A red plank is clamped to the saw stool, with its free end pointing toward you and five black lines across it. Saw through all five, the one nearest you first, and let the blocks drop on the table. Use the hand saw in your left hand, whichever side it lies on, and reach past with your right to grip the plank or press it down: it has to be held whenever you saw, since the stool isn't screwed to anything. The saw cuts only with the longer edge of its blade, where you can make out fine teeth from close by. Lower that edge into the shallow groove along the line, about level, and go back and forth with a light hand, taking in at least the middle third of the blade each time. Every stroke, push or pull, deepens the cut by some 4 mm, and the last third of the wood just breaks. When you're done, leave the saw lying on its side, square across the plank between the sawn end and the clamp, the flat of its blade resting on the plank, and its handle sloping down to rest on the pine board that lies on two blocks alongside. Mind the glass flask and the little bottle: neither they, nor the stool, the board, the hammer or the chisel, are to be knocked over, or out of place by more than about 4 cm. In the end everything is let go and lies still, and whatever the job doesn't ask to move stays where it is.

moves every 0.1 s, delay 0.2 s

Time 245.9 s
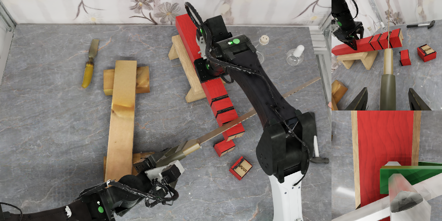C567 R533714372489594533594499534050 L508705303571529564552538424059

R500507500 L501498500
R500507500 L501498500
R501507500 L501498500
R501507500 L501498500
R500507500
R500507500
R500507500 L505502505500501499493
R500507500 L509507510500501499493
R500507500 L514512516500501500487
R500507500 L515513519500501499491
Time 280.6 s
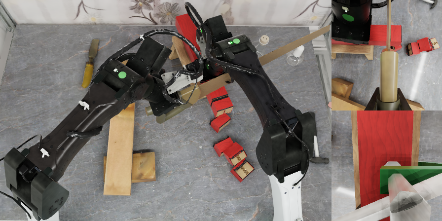C567 R533714372489594533594499534050 L510688338554582519535498406024

R500507500
R500507500 L495510497498499506504
R500507500 L491519495495499513500
R501507500 L488525493492499520506
R501507500 L487529490490499525500
R500507500 L491527491492500521500
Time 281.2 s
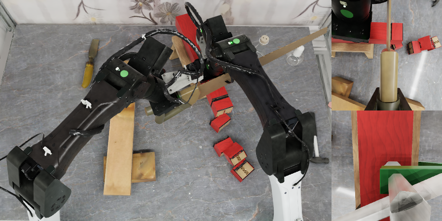C567 R533714372489594533594499534050 L510689339552583518535498406024

R500507500 L493524493494500517500
R500507500 L491522493495500513508
R500507500 L490521494496500511500
R500507500 L486525490494500512500
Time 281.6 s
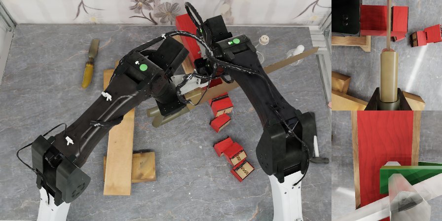C567 R533714372489594533594499534050 L512696339538592512535498407024

R500507500 L483529487492499514500
R501507500 L484528486491499513514
R500507500 L487525486491499512500
R500507500 L498517493495499504495
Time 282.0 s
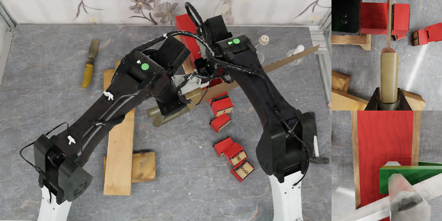C567 R533714372489594533594499534050 L511697339536593512536498407027

R500507500 L507510499499499497487
R501507500 L508509500500499494493
R500507500 L505509497499499493500
R500507500 L495508490497499497500
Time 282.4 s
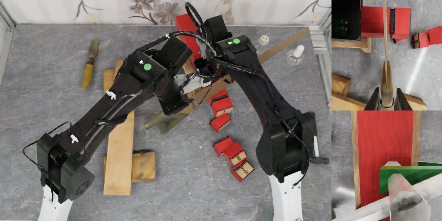C567 R533714372489594533594499534050 L514698341539591513536498407025

R500507500 L488505486497499501500
R501507500 L486504485496499503475
R500507500 L484506485495499505475
R500507500 L487506487496499504484
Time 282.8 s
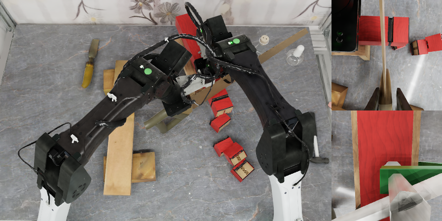C567 R533714372489594533594499534050 L516699341545588514535497406021

R500507500 L490503489497499502484
R500507500 L494489493500500497484
R500507500 L499475497504501491490
R500507500 L494466495505502489490
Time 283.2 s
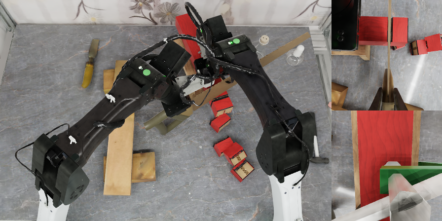C567 R533714372489594533594499534050 L516699341545588514535497406017

R501507500 L488457493507502488490
R500507500 L480462490505501492490
R500507500 L476473489503500496490
R500507500 L482486489
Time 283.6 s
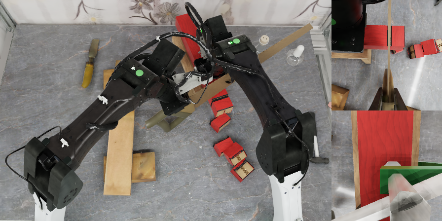C567 R533714372489594533594499534050 L516695341552584516534497406017

R500507500 L487495491
R500507500 L490493493
R500507500 L491493493
R501507500 L491492493
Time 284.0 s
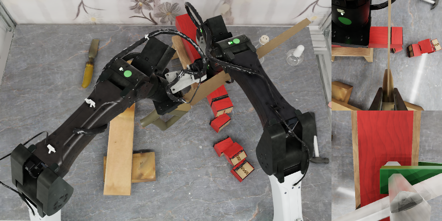C567 R533714372489594533594499534050 L513690340554582518534498406017

R501507500 L492492494
R500507500 L495492497
R500507500 L497492499
R500507500 L499493500
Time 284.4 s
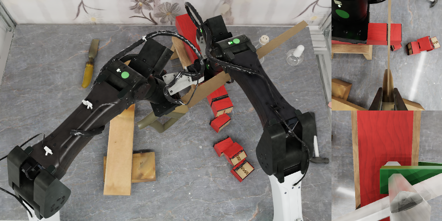C567 R533714372489594533594499534050 L511690338553583517534497406017

R500507500 L500493501
R500507500 L501493502
R500507500 L502493502
R500507500 L502494502
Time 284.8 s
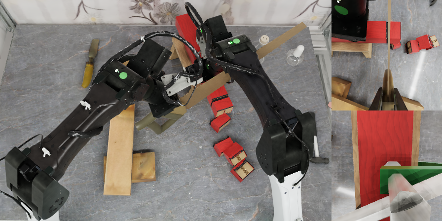C567 R533714372489594533594499534050 L510690338553583517534497406017

R500507500 L502494502
R500507500 L502495502
R500507500 L502495502
R500507500 L503495502
R501507500 L503496502
R501507500 L503496502
R500507500 L503497502
R500507500 L503497502
R500507500 L503497502
R500507500 L503497502
R500507500 L503497502
R500507500 L502498502
R500507500 L502498502
R500507500 L502498502
R500507500 L502498501
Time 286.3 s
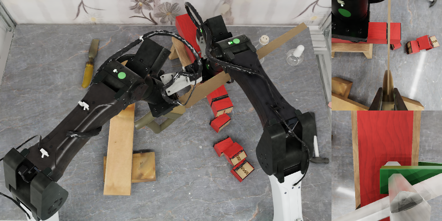C567 R533714372489594533594499534050 L510689338554583517534498406017

R500507500 L501498501
R500507500 L501499501
R500507500
R501507500499500500521 L502500498500499501490
R501507500499500500521 L504501496500498502490
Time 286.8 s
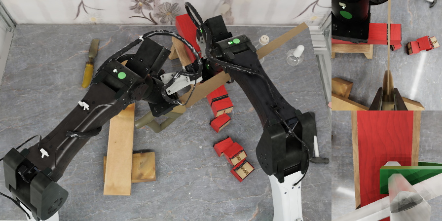C567 R533714372489594533594499534050 L510689338554582518534498406017

R500507500499500500525 L508503489500497503490
R500500498500499500507 L511505482499496505490
R504491488497499499500 L515511474498497508490
R507484480494498497500 L514520467496497512490
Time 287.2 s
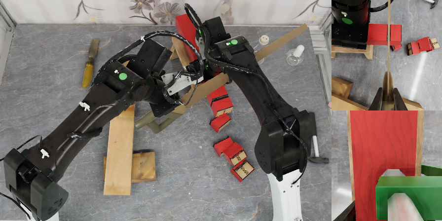C567 R532717373489594533595500533073 L511688337554582519536499407017

R511465472494501498500 L511531469493497518490
R515446465494504498500 L507542472490497524490
R524424474503522505495 L503551480488497527490
R530403487514540512495 L500566486486497530490
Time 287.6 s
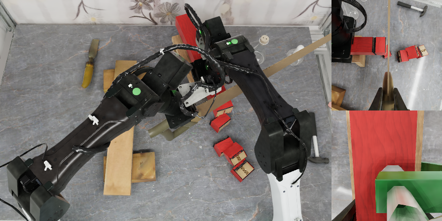C567 R533716372490595530595500532075 L522683329556580520533501406017

R538391490521550517490 L493577487485497533490
R545391488523554519493 L489577485485497533490
R547409476520554519492 L489571485487497531490
R547426468516553518500 L489564485488498529490
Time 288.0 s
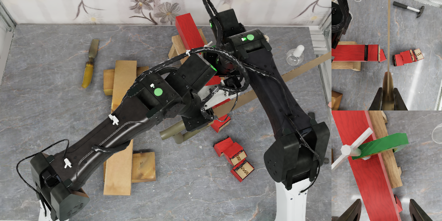C567 R541699367495593536600506498066 L530685327551584518532501405017

R551448458511554517500 L487559487489498527490
R554458452509555516500 L485557488490498526490
R556472440505555513500 L482557489490498525490
R556480433503554511500 L482556489491498524490
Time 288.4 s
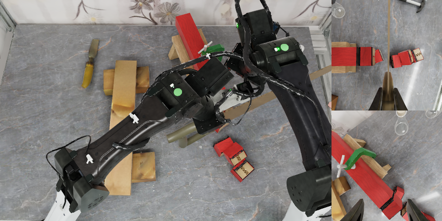C567 R554685358504589545583522449060 L535688326546587515531500405017

R551496433492546502500 L479556494492496523490
R546509437482537495500 L473555505494493523490
R538519453475524489500 L473549510495492520490
R534525460469515485500 L474545512496491519490
